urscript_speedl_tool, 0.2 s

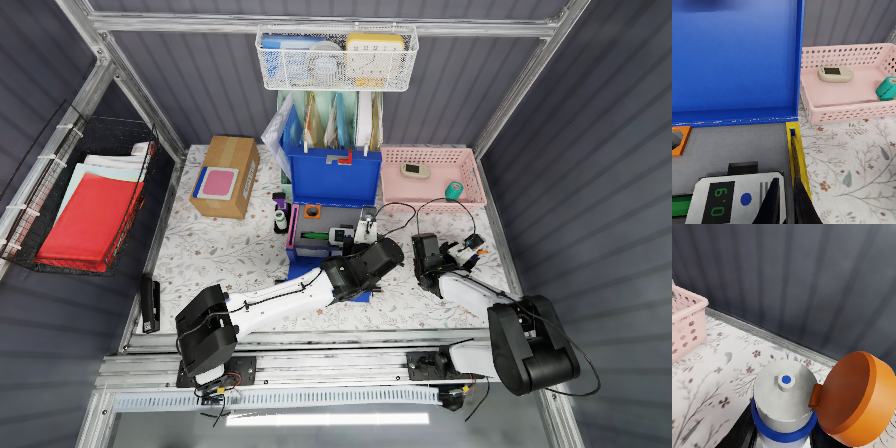R 399 749 290, 88 28 39, 43 -10 -90, 34. L 87 659 326, 14 45 88, 99 -3 -14, 12. Camera 850, 1 89 46, 100 -1 0

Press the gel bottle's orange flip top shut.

speedl(in_tool([-0.016, -0.010, -0.074, 0.45, -0.01, -0.20]), a=5) # right
rq_move(255) # right
speedl(in_tool([-0.042, -0.093, -0.078, -0.40, -0.03, 0.26]), a=5) # left
rq_move(225) # left
